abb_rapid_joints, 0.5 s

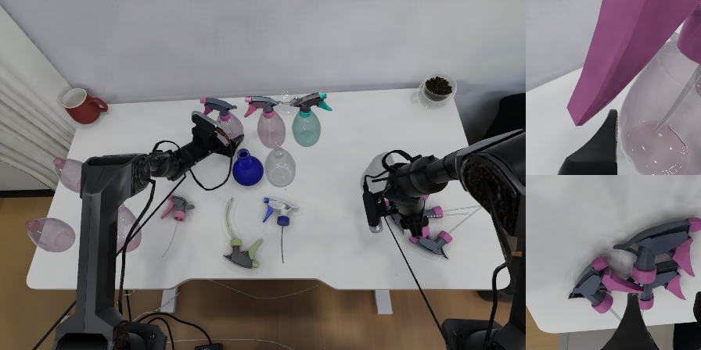R joints 21 122 -47 -49 29 -25, 294 -273 89, 12 -35 -93, 99 7 10, 48. L joints 1 161 -95 49 -45 -21, 576 176 50, 73 -55 -41, -61 -80 0, 81. Camera 2 -1 850, 47 9 -88, 0 -100 -10
T_ROB_R: MoveAbsJ [21.2,122.0,-47.0,-49.0,29.3,-24.5], vmax, fine, tool0;
T_ROB_R: g_MoveTo 47.8;
T_ROB_L: MoveAbsJ [1.0,161.3,-95.0,48.6,-45.3,-21.3], vmax, fine, tool0;
T_ROB_L: g_MoveTo 80.7;

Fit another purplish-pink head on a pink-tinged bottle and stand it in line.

T_ROB_R: MoveAbsJ [22.5,122.2,-46.4,-52.0,29.7,-19.6], vmax, fine, tool0;
T_ROB_R: g_MoveTo 46.9;
T_ROB_L: MoveAbsJ [3.2,157.0,-86.1,48.0,-49.1,-17.6], vmax, fine, tool0;
T_ROB_L: g_MoveTo 93.9;
